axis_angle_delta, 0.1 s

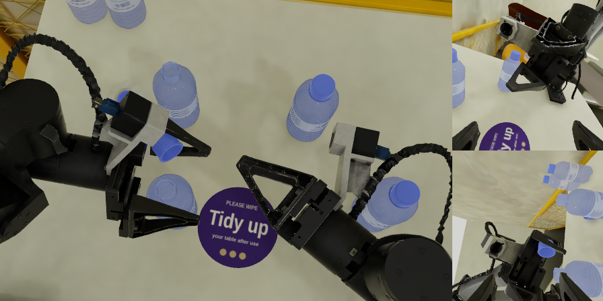R 217 -31 219, 54 84 1, 14 -8 -99, 62. L 205 29 186, -3 -99 -13, -93 -2 36, 92. Camera 92 -22 701, 29 4 -96, 13 -99 0

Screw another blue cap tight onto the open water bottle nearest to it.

right position: 0.0 0.2 0.3; rotation: 0.32 0.75 0.57 12.0; gripper: 5.0
left position: 0.5 -3.2 3.7; rotation: -0.36 -0.91 -0.18 20.4; gripper: 9.3
